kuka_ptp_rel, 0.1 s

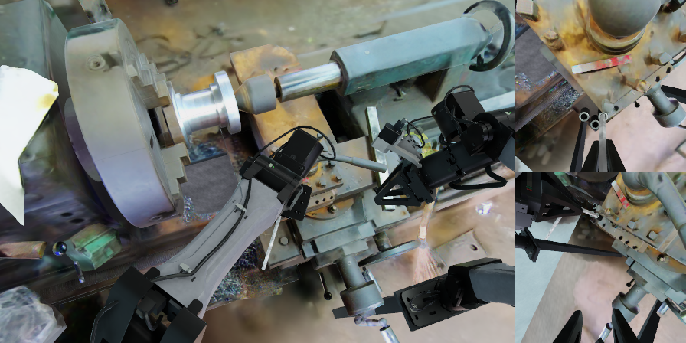R joints -5 75 55 -70 -44 -35, 213 -207 278, 5 70 -71, 51 -63 -59, 29. L joints -51 113 91 -52 1 -15, 274 -35 218, 16 -22 -96, -61 -79 8, 7. Camera 67 93 893, 39 -12 -91, -30 -95 0

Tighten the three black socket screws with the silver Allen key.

R: GRIP(29.9)
L: PTP_REL {A1 0.63, A2 0.42, A3 0.53, A4 -0.65, A5 1.24, A6 7.89}
L: GRIP(0.0)
